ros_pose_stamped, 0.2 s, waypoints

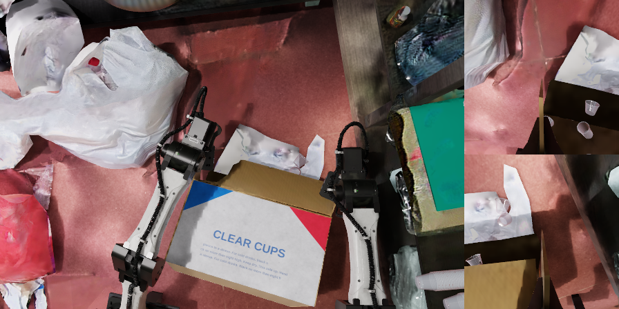R 455 -199 234, 1 -4 -100, -24 -97 4, 3. L 480 195 229, 9 10 -99, 9 -99 -9, 3. Camera 444 4 1302, 5 9 -99, 18 -98 -8
right_pose: {position: {x: 0.4552, y: -0.1993, z: 0.2342}, orientation: {x: 0.993, y: -0.118, z: 0.007, w: 0.021}}
right_gripper: {position: 0.0029}
left_pose: {position: {x: 0.4805, y: 0.1948, z: 0.2294}, orientation: {x: -0.997, y: -0.045, z: -0.047, w: 0.046}}
left_gripper: {position: 0.0027}

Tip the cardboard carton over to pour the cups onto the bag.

right_pose: {position: {x: 0.4439, y: -0.2012, z: 0.2361}, orientation: {x: 0.993, y: -0.113, z: -0.009, w: 0.022}}
right_gripper: {position: 0.0000}
left_pose: {position: {x: 0.4505, y: 0.1899, z: 0.2374}, orientation: {x: -0.998, y: -0.038, z: 0.005, w: 0.042}}
left_gripper: {position: 0.0000}
